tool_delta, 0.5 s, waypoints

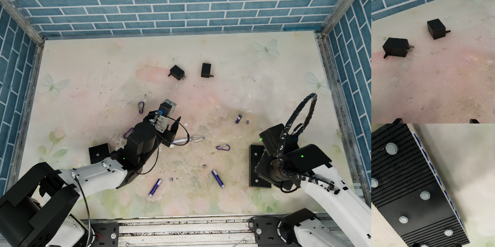R 237 763 117, 1 100 6, 85 2 -52, 27. L -58 737 298, 45 40 80, 86 5 -51, 53. Camera 828, -1 94 34, 100 2 0

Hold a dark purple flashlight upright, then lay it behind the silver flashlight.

R486507496497492505501 L522629541463506510499
